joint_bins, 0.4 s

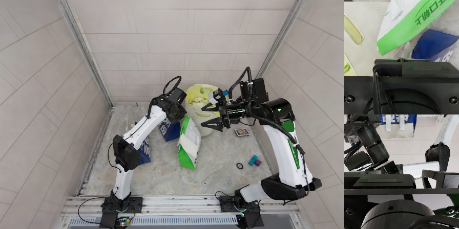R joints 19 85 122 -79 -52 -38, 229 -78 472, 15 89 -42, -99 15 -4, 73. L joints -37 117 126 -67 -1 -69, 398 -1 265, 42 -32 -85, -40 77 -49, 0. Camera -131 56 899, 65 -1 -76, -1 -100 1

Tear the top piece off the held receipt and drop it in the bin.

128 128 128 128 128 128 208 129 137 133 129 129 129 0
